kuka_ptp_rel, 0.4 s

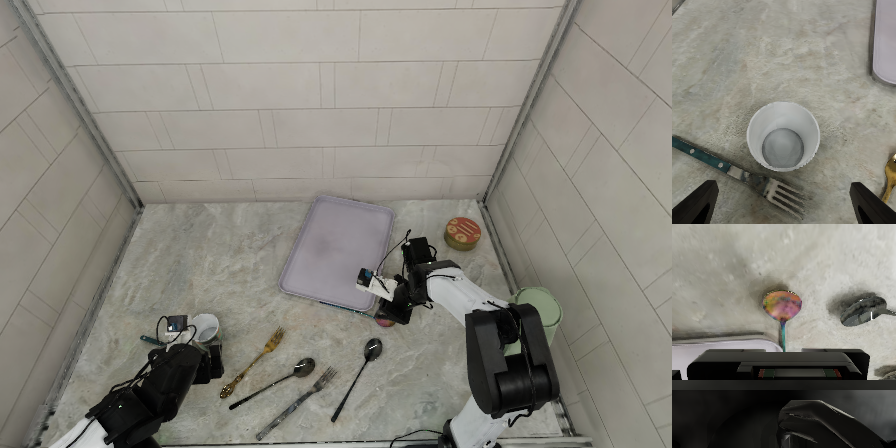R joints 8 95 57 -37 -26 -55, 319 -182 63, 17 46 -87, -93 38 2, 34. L joints -39 35 14 -23 -33 -27, 220 241 93, 81 3 -58, 4 -100 0, 93. Camera -110 -64 889, 65 -1 -76, -2 -100 0

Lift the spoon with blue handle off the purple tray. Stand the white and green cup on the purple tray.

R: PTP_REL {A1 -0.02, A2 0.30, A3 -0.21, A4 0.53, A5 -0.26, A6 0.11}
R: GRIP(34.1)
L: PTP_REL {A1 0.02, A2 0.09, A3 0.13, A4 0.01, A5 0.03, A6 0.02}
